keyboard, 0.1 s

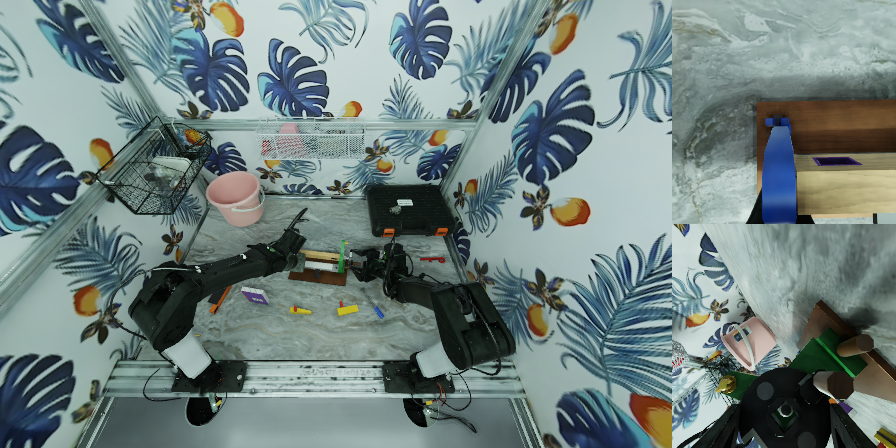R 69 714 409, -71 43 57, -8 75 -66, 64. L -150 741 417, 7 87 49, 99 -1 -13, 12. Camera 808, 0 78 63, 100 0 0

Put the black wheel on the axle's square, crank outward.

R> x41 L> x12
